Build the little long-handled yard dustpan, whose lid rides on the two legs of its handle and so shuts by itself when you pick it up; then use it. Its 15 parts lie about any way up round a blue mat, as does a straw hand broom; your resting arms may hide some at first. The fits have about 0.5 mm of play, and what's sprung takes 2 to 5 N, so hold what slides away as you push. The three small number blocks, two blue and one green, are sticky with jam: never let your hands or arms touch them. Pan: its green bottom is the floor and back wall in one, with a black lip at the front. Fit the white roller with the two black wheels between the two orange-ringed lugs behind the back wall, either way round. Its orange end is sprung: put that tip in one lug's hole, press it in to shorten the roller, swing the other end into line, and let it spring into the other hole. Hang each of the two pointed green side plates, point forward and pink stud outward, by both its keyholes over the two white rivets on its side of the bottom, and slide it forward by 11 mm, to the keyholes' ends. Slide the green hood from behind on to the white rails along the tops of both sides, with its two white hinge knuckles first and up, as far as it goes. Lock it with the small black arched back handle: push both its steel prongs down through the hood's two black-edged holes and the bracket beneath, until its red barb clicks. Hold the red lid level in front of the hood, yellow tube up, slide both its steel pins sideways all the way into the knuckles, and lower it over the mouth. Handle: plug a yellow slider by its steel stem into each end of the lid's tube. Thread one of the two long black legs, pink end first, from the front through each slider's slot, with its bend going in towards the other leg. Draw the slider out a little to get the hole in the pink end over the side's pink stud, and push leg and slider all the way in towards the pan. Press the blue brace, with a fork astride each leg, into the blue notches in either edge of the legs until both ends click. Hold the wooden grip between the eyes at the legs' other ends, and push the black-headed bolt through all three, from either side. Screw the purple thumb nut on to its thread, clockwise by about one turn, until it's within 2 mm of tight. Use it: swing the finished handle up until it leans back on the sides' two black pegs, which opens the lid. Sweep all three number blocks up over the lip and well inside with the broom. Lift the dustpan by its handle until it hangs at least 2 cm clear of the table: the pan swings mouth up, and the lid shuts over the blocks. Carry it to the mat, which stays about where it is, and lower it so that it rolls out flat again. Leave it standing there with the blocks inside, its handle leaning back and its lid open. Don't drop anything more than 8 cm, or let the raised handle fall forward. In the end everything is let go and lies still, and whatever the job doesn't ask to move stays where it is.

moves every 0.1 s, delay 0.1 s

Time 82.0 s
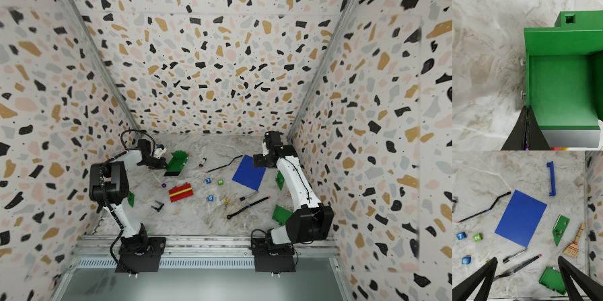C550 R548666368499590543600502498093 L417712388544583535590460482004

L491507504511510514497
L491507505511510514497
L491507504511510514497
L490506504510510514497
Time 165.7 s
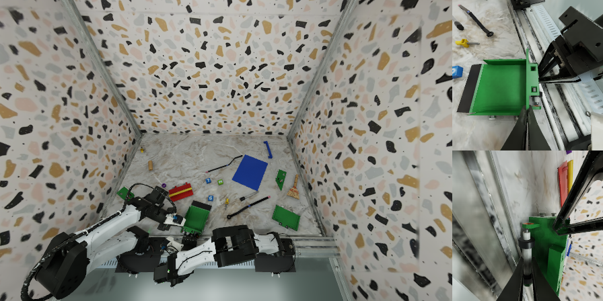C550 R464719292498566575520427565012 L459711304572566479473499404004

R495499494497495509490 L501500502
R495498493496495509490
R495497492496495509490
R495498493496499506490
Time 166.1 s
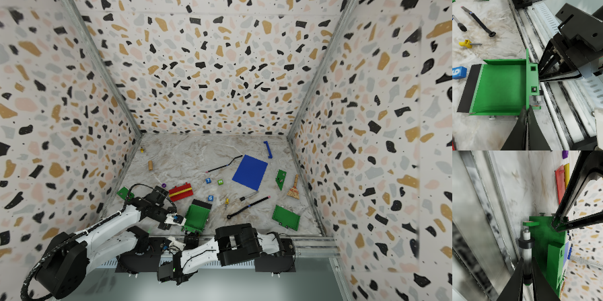C550 R465720293492565576520427565012 L459711306572567481472503404004

R496498493496502503490
R496498494496504502490 L499499498
R497498495496506501490
R497498496497505502490
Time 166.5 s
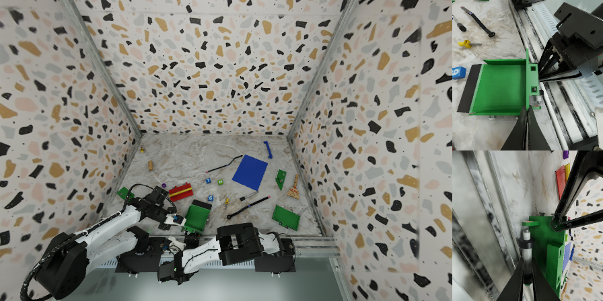C550 R465719292492566574521428566012 L459711305572567481472502404004

R497498496498504502490
R497498496498502503490
R496498496499502503490
R496498496499501503490
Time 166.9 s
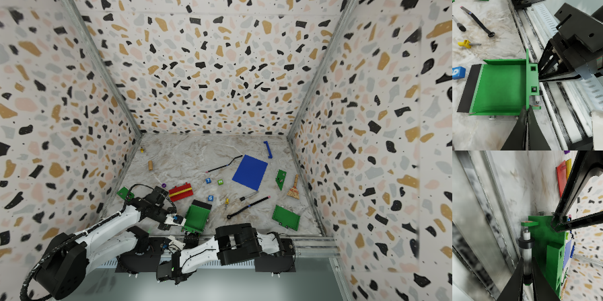C550 R465719292494567574522429566012 L459711305572567481472502404004

R496498496498501503490
R496499496499501503490
R496499496499501503490
R497499496499501502490
R497499496
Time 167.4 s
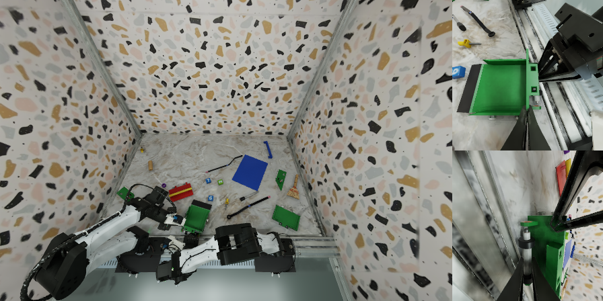C550 R464719292494567574523429566012 L459711305572566481473501404004

R497499496
R497499496
R497499496499501502490
R497499496
R495499497
R493499499
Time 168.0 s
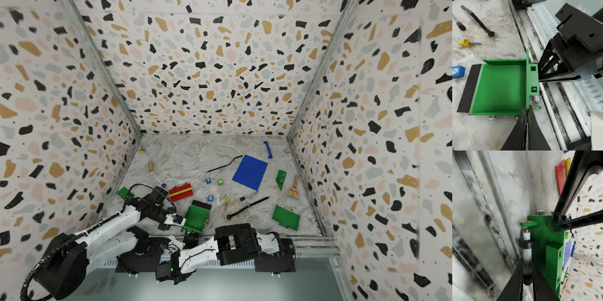C550 R464719292495567574524429566012 L459711305572566480473501404004

R492499500499499502490
R490499501499498503490
R488499502499498503490
R487498503499498504490
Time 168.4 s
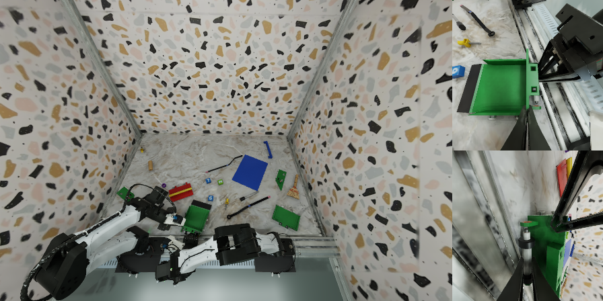C550 R464720292496567574522429566012 L459711305572566481473501404004

R487498503499498504490
R487498502499499505490
R487498501499499505490
R487498500499498505490
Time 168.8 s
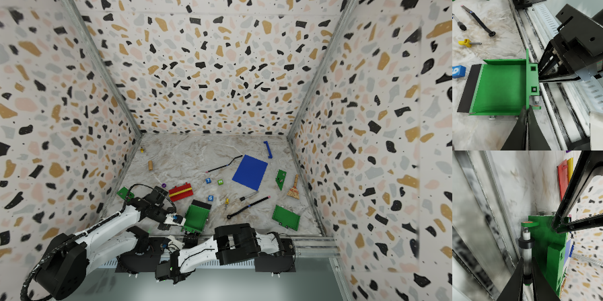C550 R464720293496567574521428567012 L459711305572566481473501404004

R487498500499498505490
R487498500499499505490
R487498501499499505490
R487498501499499505490
R487498501499499505490
R488498501499499505490
R488498501499499505490
R488499501499499505490
R488498500499499505490
R486498501499499505490
R484498502499499505490
R482497502500499505490
R482497503500498505490
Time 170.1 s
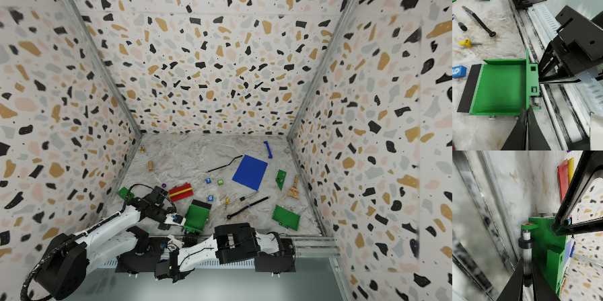C550 R464719293496568573522429567012 L459711305572566481473502404004

R483497502500498505490
R483497502500498506490
R483497501500498506490
R483497501500498506490
R483497501500498506490
R483497501500498506490
R483497501500498506490
R483497500500498506490
R484497500500498506490
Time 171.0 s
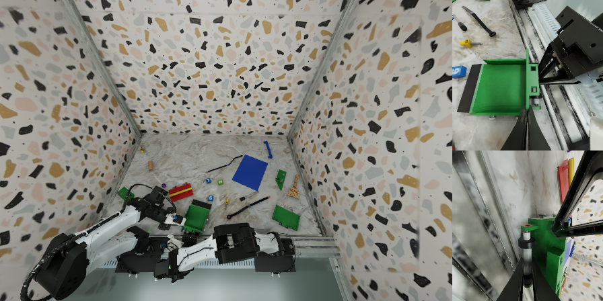C550 R463719293497568573522429567012 L459711305572566481473502404004

R485497500500498505490
R485497500500498505490
R485497500500498505490
R485497500500498506490
